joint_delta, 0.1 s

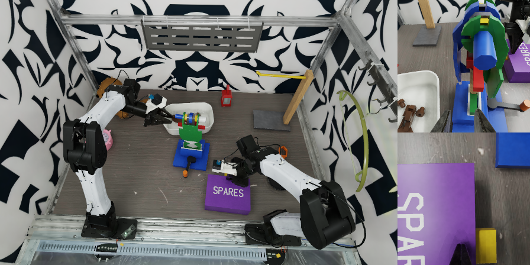R joints 25 74 41 -42 -21 -57, 195 -146 76, 6 42 -91, 99 -10 1, 0. L joints -7 114 96 -63 66 83, 379 101 216, -4 -91 -40, -99 8 -7, 26. Camera -169 -36 925, 56 2 -82, 4 -100 0

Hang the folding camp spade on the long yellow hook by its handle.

R498504490497494494500 L495514512426547543499
